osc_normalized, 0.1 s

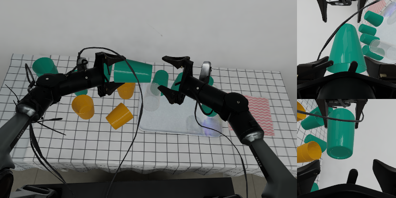R 364 -67 314, 57 78 -26, 43 -1 90, 99. L 380 74 292, 54 -80 -28, -44 1 -90, 80. Camera 5 10 838, 45 -5 -89, 4 -100 8

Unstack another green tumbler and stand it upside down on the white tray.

[0.000, 0.001, -0.004, 0.000, 0.000, 0.000, -1.00, 0.000, 0.000, 0.000, 0.000, 0.000, 0.000, 0.23]
